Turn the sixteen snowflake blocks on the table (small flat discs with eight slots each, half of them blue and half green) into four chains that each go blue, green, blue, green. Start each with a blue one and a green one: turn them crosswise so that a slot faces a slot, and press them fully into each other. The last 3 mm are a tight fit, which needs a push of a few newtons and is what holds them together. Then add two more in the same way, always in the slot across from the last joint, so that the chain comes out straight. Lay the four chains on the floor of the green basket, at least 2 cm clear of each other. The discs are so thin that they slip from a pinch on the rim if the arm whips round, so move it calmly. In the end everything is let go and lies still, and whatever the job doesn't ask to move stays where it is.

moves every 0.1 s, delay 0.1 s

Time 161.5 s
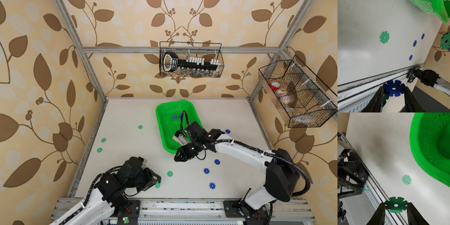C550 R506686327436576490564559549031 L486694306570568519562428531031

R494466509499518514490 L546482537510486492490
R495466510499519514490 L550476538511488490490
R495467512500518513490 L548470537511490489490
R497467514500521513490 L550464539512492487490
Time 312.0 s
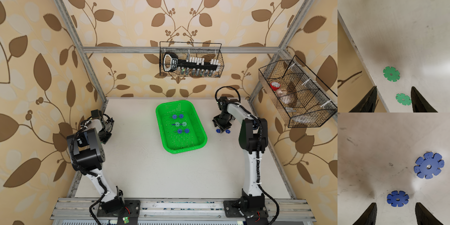C550 R579717392500600500548500412054 L391712371469594515587534465050

L500502499
L500502499
L501502498
L501502498
R500502499 L500499499497504497500
R501504497 L499495499495508495500
R501504497 L497496500492513492500
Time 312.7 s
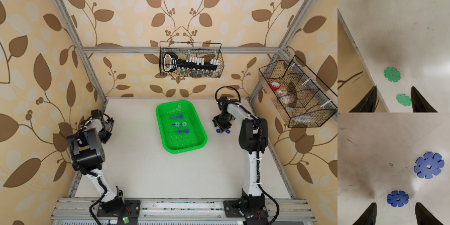C550 R579717393500600500548500412054 L391712371470594516587534464050

R501503496 L494499503491517490500
R500501496 L494510500488519488500
R500501496 L497517496486521487500
R500501496 L502519494485522486500
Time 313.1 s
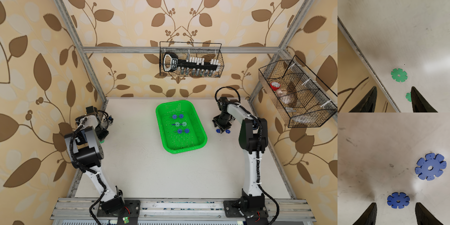C550 R579717393500600501548501412054 L389710374478597514583526451050

R501501496 L504517494487521487500
R501501496 L505512493489516489500
R500500497 L506512492491513490500
R500498499 L506512492492511490500
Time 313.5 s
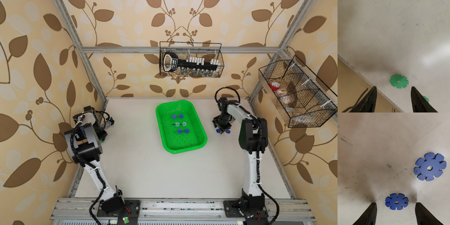C550 R579718392500600500548500412054 L388714375488599508574514435050

R500497500 L505514493492511491500
R500496501 L504513493493509492500
R500496501 L504510493494506493500
R500496501 L503506494495503494500
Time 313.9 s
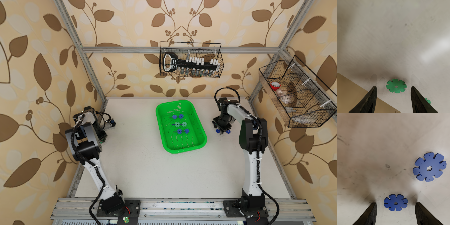C550 R579719392500600499548499412054 L389716375493600504568507427050

R500496501 L502504494496502495500
R500497501 L501505494497501496500
R500497501 L502506493496501496500
R500497501 L502505494497500496500
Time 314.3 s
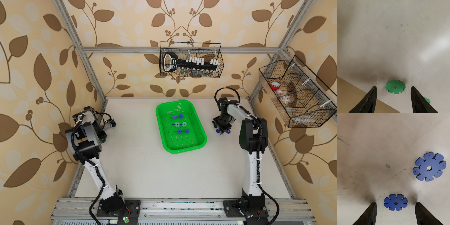C550 R579718392500600500548500412054 L389717374496600502567505426050

R500498501 L502504496498500497500
L501501499
hold
hold
